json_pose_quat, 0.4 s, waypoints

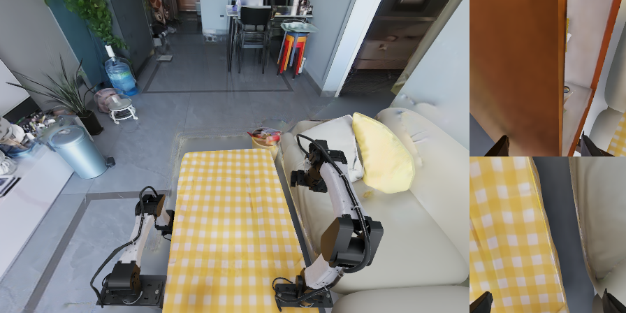R 343 -336 614, 24 0 -97, -14 -99 -3, 91. L 350 180 98, 9 -86 -50, 11 -49 87, 56. Camera -119 -42 1275, 69 -1 -72, 1 -100 2
{"right": {"position": [0.343, -0.336, 0.614], "rotation": [0.008, -0.990, 0.072, -0.120], "gripper": 0.091}, "left": {"position": [0.350, 0.180, 0.098], "rotation": [0.502, 0.862, 0.072, 0.011], "gripper": 0.056}}

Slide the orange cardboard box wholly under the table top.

{"right": {"position": [0.343, -0.337, 0.614], "rotation": [0.009, -0.990, 0.074, -0.119], "gripper": 0.092}, "left": {"position": [0.362, 0.172, 0.109], "rotation": [0.525, 0.849, 0.059, 0.021]}}
